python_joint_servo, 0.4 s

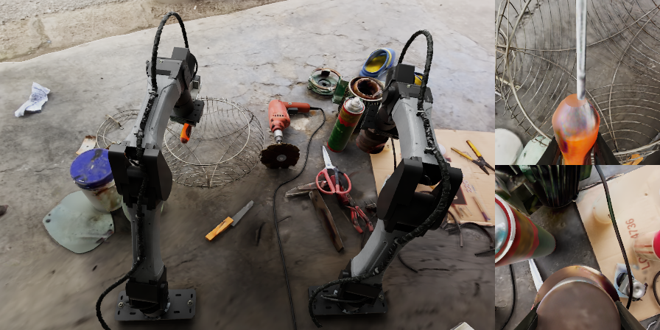R joints -15 105 100 -59 6 9, 425 -379 207, 40 -22 -89, -43 -90 3, 62. L joints -9 126 133 -82 -1 5, 466 178 199, 26 -2 -97, -23 -97 -5, 29. Camera -147 36 861, 57 -3 -82, -3 -100 2
right.servo_j([-0.257, 1.828, 1.751, -1.032, 0.111, 0.162])
right.gripper.move(0.062)
left.servo_j([-0.159, 2.191, 2.319, -1.435, -0.024, 0.084])
left.gripper.move(0.029)

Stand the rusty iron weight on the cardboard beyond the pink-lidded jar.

right.servo_j([-0.257, 1.821, 1.749, -0.961, 0.115, 0.162])
right.gripper.move(0.021)
left.servo_j([-0.203, 2.415, 2.390, -1.436, -0.058, 0.536])
left.gripper.move(0.000)
